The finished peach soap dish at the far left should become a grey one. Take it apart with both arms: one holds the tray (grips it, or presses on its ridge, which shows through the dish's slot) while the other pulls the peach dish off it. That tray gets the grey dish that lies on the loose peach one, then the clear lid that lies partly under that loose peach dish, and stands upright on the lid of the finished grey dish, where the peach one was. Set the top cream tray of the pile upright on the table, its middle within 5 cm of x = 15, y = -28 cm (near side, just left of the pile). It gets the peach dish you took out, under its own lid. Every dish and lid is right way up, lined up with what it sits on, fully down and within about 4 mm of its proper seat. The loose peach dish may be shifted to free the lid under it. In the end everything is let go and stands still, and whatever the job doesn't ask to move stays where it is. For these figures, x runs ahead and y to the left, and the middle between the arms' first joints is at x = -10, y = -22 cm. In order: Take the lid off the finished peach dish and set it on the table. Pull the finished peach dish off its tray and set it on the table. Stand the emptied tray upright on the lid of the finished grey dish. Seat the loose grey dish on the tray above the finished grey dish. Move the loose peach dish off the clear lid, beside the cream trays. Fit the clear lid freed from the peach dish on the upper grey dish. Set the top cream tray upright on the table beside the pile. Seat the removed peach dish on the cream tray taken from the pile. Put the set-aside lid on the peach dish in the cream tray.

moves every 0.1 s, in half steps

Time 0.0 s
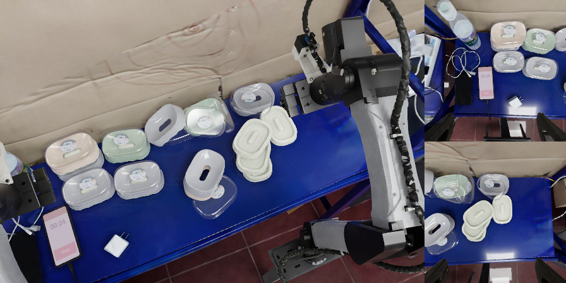C562 R548656359482588544594502534093 L410658304481589542593502537093

R470510499502492501500
R442518499506484502500
R447516499506486502500
R443506504511486504500
R436498510516488508500
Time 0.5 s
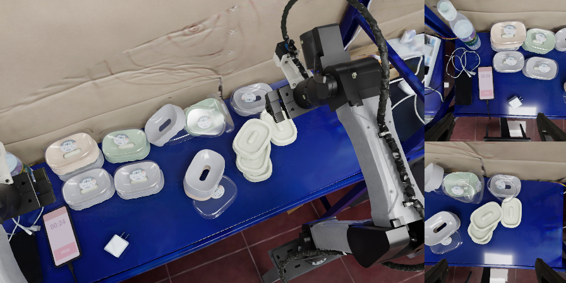C562 R539661359477588542590502544093 L410658304481589542593502537093

R417504511520482510500
R436500512516488508500
R437498514518488509500
R432496517519488512500
R416504513517482511500
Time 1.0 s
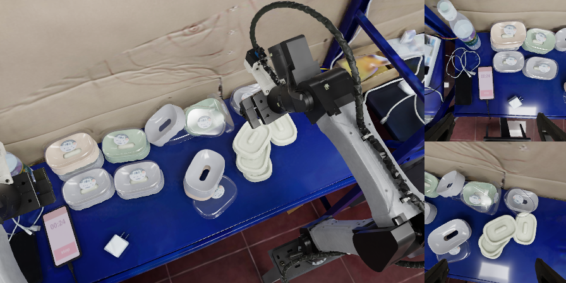C562 R524664359468584544583503556093 L410658304481589542593502537093

R434498511515488510500
R433500513514488509500
R427510513512486509500
R414520508510482508500
R433516508508486507500
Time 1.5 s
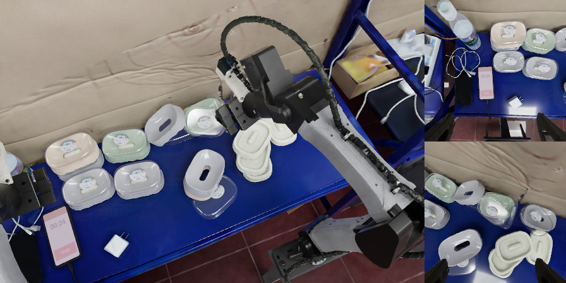C562 R510668359459580543575503566093 L410658304481589542593502537093

R433512508508486507500
R426512508510486508500
R411518504510480508500
R430516503508484507500
R431516506507484509500
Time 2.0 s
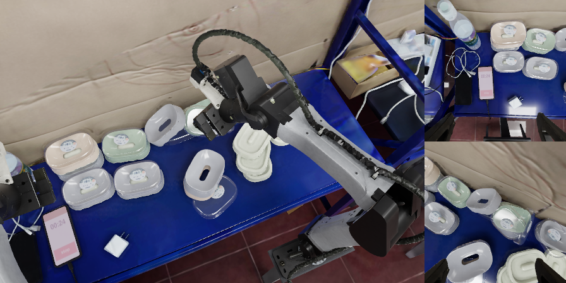C562 R498672359453578541568502574093 L410658304481589542593502537093

R426514504509482510500
R409518502509478510500
R425516499506480507500
R424516497505478508500
R420514495505476508500
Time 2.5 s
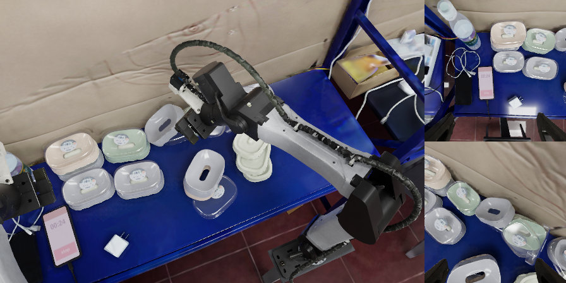C562 R485677359446575538559502580093 L410658304481589542593502537093

R405518491506472511500
R421512493505476510500
R420506495506476511500
R416500496508474514500
R400504494507470516500
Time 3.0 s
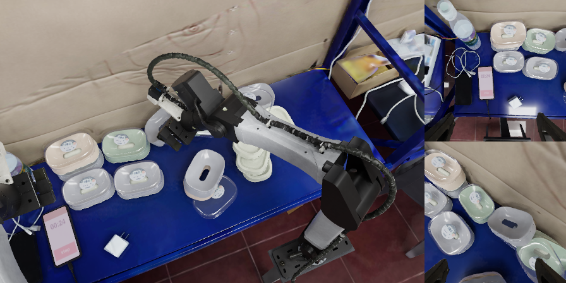C562 R473684358441575531550502587093 L410658304481589542593502537093

R417496494506476513500
R416492496507476516500
R410490495507474516500
R397494495508470518500
R417496492506474513500
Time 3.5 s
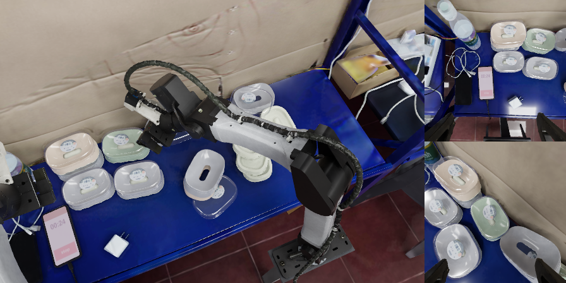C562 R457690357434572523536503593093 L410658304481589542593502537093

R418500490506474513500
R414496490505472515500
R396498492506470517500
R419500488503474514500
R421504487504474512500
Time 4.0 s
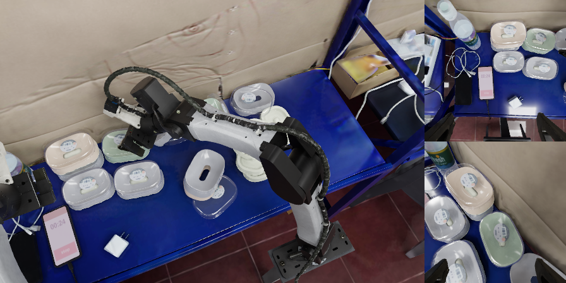C562 R444695356429569514523504597093 L410658304481589542593502537093

R417506487504472512500
R407504490504472512500
R426506487503476510500
R437508485502478507500
R446502486502480507500
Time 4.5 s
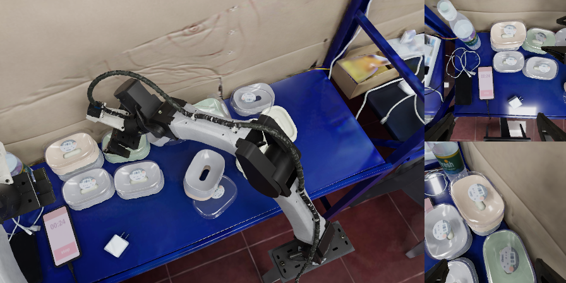C562 R433699356426567507513503599093 L410658304481589542593502537093

R447500488502482507500
R454506485500482506500
R464510482499484504500
R468510483497486501500
R470506484497488501500
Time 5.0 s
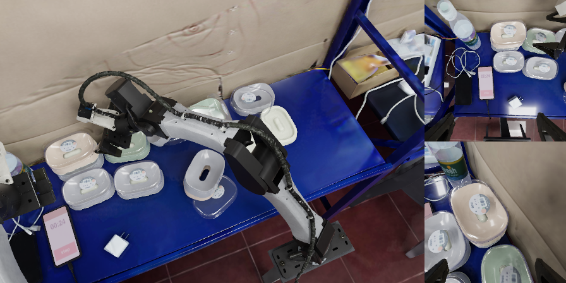C562 R426700357423564503506502600093 L410658304481589542593502537093

R472504485499488502500
R475506482499488502500
R475508482497488501500
R479508483497488501500
R483504483497490501500
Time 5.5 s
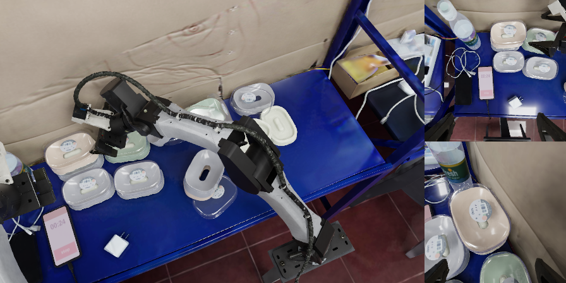C562 R423701357423563501503502600093 L410658304481589542593502537093

R489502483497492501500
R489500483497492501500
R489500485497492501500
R489500485497492501500
R492502486497494501500
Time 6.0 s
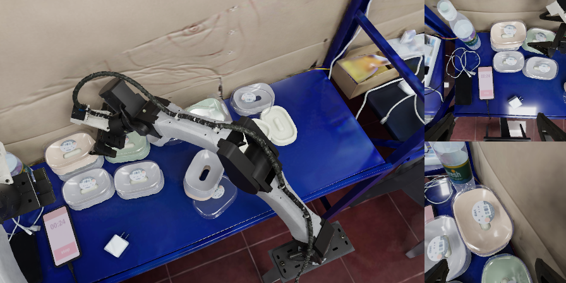C562 R422701356422563499501502600093 L410658304481589542593502537093

R495504490
R498504495
hold
hold
hold
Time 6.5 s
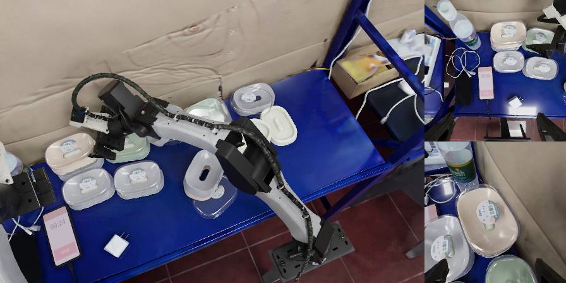C562 R421702354423563497499504600093 L410658304481589542593502537093

R499494502
R501496503
R501496503
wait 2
R489514500
R480526497
R474534496
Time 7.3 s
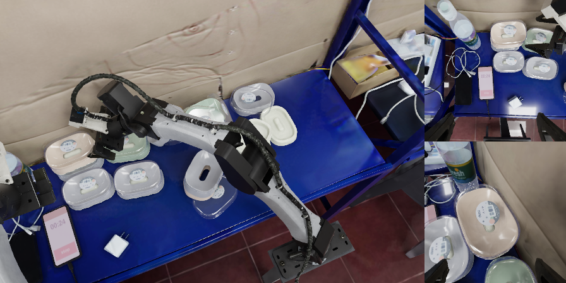C562 R420704354423563497499504600093 L410658304481589542593502537093

R476534495
R477524500
R476512506
R475504510505504504500
R477506508503504503500
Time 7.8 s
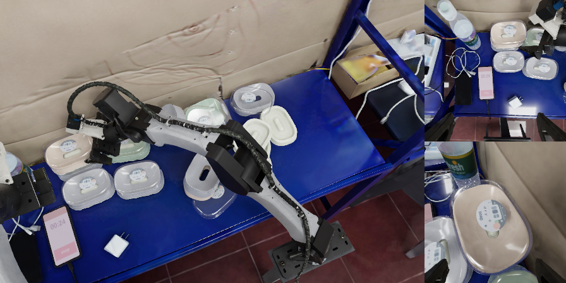C562 R417708353423564495497504600093 L410658304481589542593502537093

R481510505
R481514505
R483514504
R489510506
R493506506502506501500
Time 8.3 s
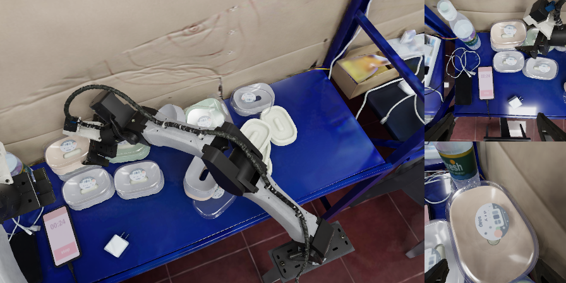C562 R415710353423564495496504600093 L410658304481589542593502537093

R495502509502506501500
R495502509502506501500
R495502507502506501500
R495502507
R496502505
R497502503
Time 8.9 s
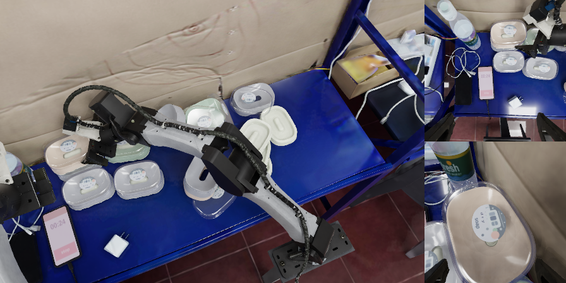C562 R414710354423563497498503600093 L410658304481589542593502537093

R497502503
hold
hold
hold
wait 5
R501500498500500500494
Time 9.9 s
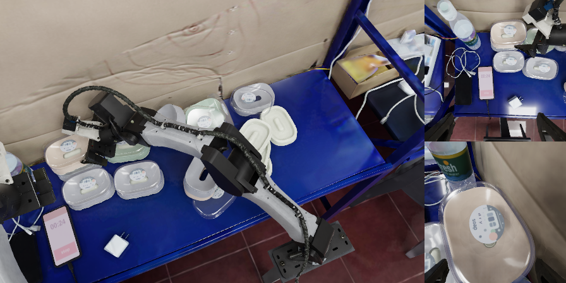C562 R414711354423563498499503600092 L410658304481589542593502537093

R501500498500500500494
R501500498500500500489
R501500498500500500489
R501500498500500500489
R503500499500500500490
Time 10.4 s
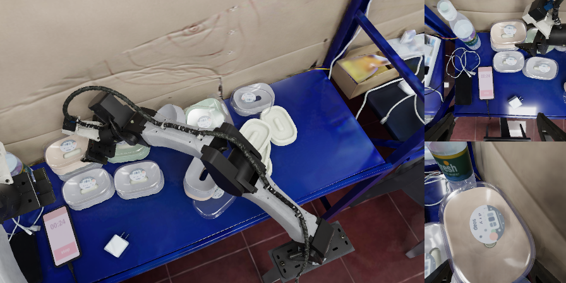C562 R414711354423563498499503600083 L410658304481589542593502537093

R502500501500500500494
R503500499500500500494
R503500499500500500494
R503500499500500500504
hold
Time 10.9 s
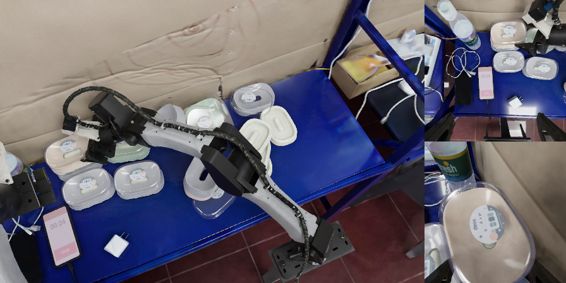C562 R413711354422563498499502600083 L410658304481589542593502537093

hold
hold
hold
R504500500
R504500500
R504500500
R503500497
R503500499
R503500499
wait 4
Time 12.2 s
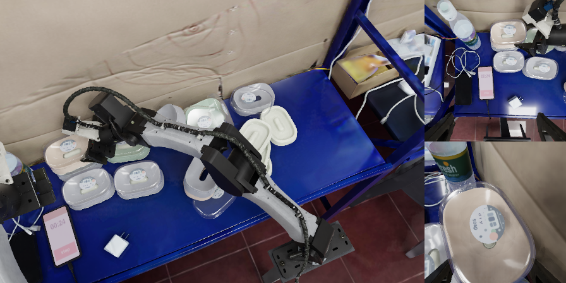C562 R413711354422563498499502600083 L410658304481589542593502537093

hold
R503484499500500500500
R502468501501500503500
R500432500505500510500
R497398501509500516500
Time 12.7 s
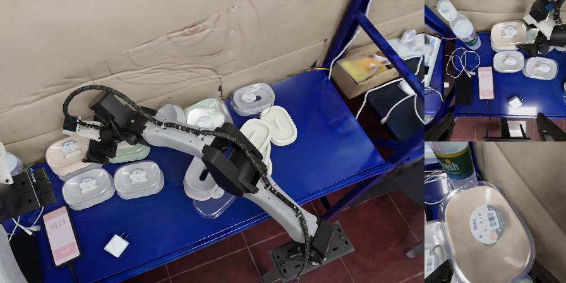C562 R415709353424564497499503600083 L410658304481589542593502537093

R503368508514502525500
R508348514518504532500
R534378513515512527500
R552410516515518523500
R567442515511522517500
